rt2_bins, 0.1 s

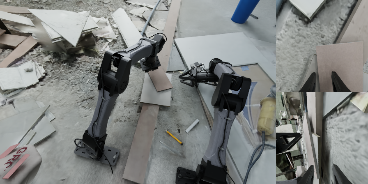R 505 -93 44, 6 91 -42, 5 -42 -91, 35. L 503 101 71, 34 5 -94, 49 -86 14, 29. Camera -128 -5 709, 57 16 -80, 27 -96 -1

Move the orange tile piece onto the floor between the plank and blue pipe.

0 128 128 128 128 128 128 160 128 128 126 128 128 128 174
